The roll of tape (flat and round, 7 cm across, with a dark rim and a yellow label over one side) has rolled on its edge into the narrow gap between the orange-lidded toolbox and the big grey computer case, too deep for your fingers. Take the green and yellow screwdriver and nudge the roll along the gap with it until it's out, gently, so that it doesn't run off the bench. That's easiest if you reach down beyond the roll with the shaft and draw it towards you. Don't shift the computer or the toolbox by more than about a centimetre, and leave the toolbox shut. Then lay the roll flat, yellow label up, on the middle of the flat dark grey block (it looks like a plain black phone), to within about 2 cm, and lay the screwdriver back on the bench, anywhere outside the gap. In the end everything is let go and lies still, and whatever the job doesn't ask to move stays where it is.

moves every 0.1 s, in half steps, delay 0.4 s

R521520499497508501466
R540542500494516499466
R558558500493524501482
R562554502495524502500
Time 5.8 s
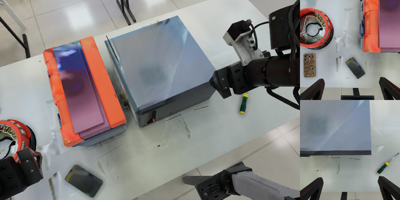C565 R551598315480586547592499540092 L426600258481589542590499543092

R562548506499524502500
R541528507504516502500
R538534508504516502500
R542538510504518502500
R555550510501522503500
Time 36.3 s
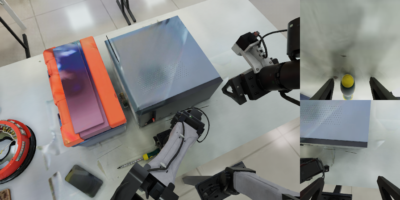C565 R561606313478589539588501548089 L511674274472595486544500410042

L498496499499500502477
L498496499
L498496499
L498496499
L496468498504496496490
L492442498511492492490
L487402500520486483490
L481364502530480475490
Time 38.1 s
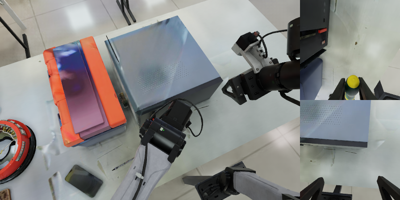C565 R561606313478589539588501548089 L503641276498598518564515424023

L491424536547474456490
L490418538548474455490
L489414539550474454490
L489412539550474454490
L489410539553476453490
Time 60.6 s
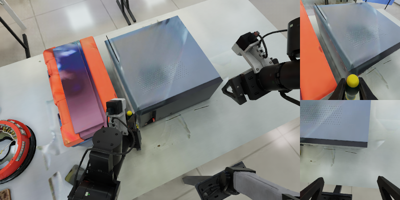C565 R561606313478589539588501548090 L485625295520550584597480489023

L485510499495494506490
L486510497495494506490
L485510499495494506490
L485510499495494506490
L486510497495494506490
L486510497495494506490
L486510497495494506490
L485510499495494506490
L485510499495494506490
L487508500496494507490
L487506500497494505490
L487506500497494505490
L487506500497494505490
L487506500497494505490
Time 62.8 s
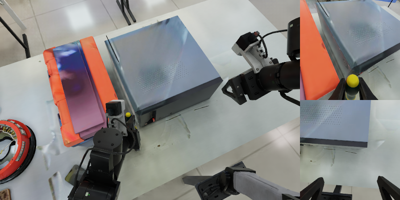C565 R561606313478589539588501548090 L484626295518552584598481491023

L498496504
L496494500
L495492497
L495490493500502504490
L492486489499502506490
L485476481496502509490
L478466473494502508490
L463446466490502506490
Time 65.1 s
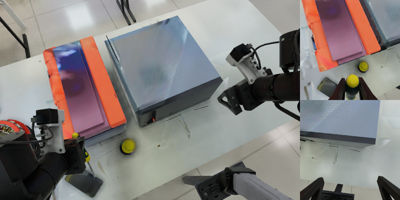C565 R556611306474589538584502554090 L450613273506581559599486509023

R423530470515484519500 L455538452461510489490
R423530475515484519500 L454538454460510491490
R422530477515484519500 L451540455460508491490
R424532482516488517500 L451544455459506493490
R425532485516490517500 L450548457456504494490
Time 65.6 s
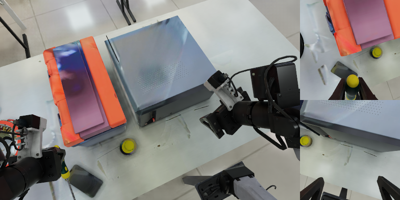C565 R543620295463585537575504566090 L436619265505592540599489513023

R427530490517492515500 L452550458454504493490
R427530494519494516500 L455554461454502493490
R425530498518494518500 L458558463454500493490
R426530501518494518500 L462560465455500491490
R422526503519494521500 L467564472455500491490
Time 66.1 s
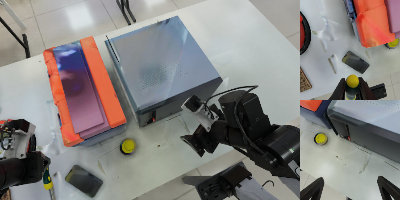C565 R528629286450580532561507579090 L424626261505598520599492515023

R417526505521494522500 L469570478454498493490
R415528504519492521500 L474574480454498493490
R413526508521492522500 L476580486456496494490
R412528510518492522500 L475584492458494495490
R411524509520492523500 L477588497460494495490
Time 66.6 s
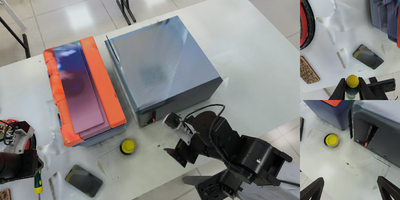C565 R515639280441575529551506586090 L415638259504600499598496517023

R411522509519490525500 L481590502468496497490
R412512510520492528500 L487586498474496498490
R420508511518492527500 L491576496481496497490
R430500510517494524500 L499570488482496495490
R445490511516496522500 L508562484481496493490
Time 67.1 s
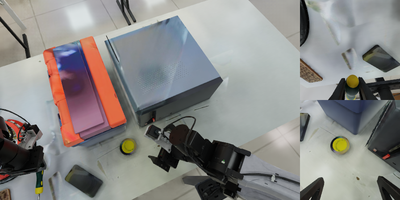C565 R501652277436572525541505591090 L409654259506597477598498519023

R453488508514496521500 L513558479480496490490
R462492505512496515500 L515552479483498489490
R467498503512496513500 L516550477483498489490
R470500501511496510500 L519548476483498489490
R473498500511496510500 L519546476483498489490
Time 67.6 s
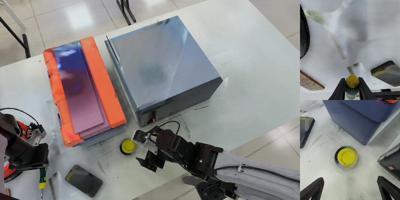C565 R491656278429566524536504593090 L405663261502597476598503520023

R474500498511496510500 L519546476481498488490
R476502499511496510500 L520546474482498487490
R478502500511496510500 L520544474482498487490
R484496501510496507500 L522538473482498487490
R487492500510498507500 L523532471482498487490
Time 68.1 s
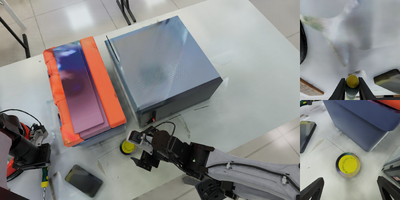C565 R486658278426563524534504594090 L404667262502597476598503520023

R489490499508498506500 L523528471482498487490
R489492499508498506500 L524528470482498487490
R491494500508498506500 L524528470482498487490
R491494500506498505500 L524528470482498487490
R494494499507498504500 L524526470482498487490
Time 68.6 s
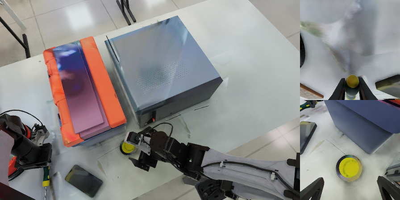C565 R485659278425562524532503595090 L404669262502597476598503520023

R494496499507498504500 L524526470482498487490
R494496499507498504500 L523522471484498487490
R494496499507498504500 L520516474485498490490
R494496499507498504500 L520514474485498490490
R494496499507500504500 L519514476485498490490
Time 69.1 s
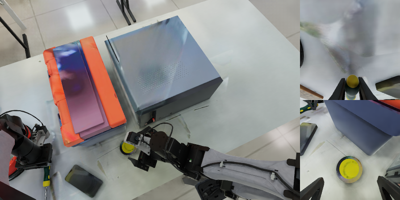C565 R484659278425561524532503595090 L404671262503597475598502520023

R496498500505500503500 L519514476485498490490
L519514476485498490490
L519512476487498491490
L519512476487498491490
L519510476487500491490
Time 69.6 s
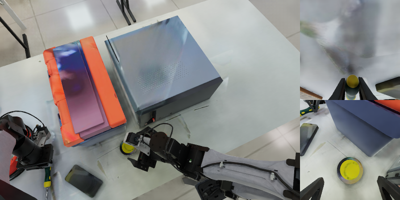C565 R484658277424560524531502595090 L404671262503597474598502520023

L518508478488500492490
L518508478488500492490
L518508478489500490490
L517506479488500492490
L516506481488500492490
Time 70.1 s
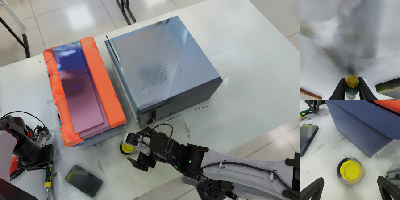C565 R484658278424560525532501595090 L404672261503596473598502521023

L516506481488500492490
L516506481488500492490
L516506481488500492490
L516504481488500492490
L516504481490500493490
L513500487492500494490
L511498488494500495490
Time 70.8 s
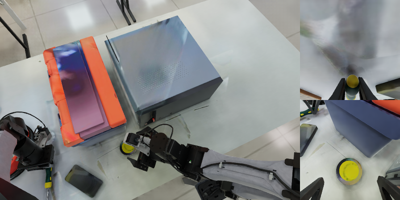C565 R484658278424560526532500595090 L405673261504596473598502520023

L511496488494500495490
L510498489496500496490
L510498489496500496490
L510498489496500496490
R498506499 L510498489496500496532
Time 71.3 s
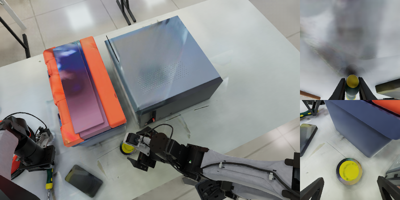C565 R484658278424560526532500595090 L406673260505595471598501520023

R494510499 L510498489496500496532
R493512501 L510498489496500496526
R490510502 L507492490
R489506504 L506486492
R489504504 L503484495501500498500
R488506505 L501480498
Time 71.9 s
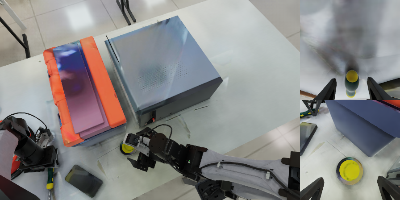C565 R483660277425561525531500595090 L406673260506595470598500520053

R488506505 L499476502
R491508504 L497472501506500501500
R491506504 L496468503508500502500
R488506505 L493462505510500503500
R488506505 L493460505512500504500
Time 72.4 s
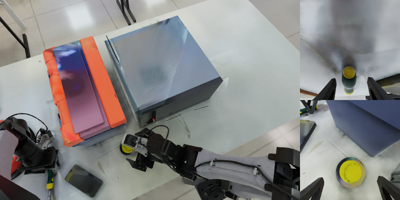C565 R482663278425561524531500595090 L407672258508594467598499520053

R488506505 L492454507513500505500
R488506505 L493450510515500505500
R488504505 L493452510513500505500
R488506505 L493452510513500505500
R488506505 L493454510513500505500
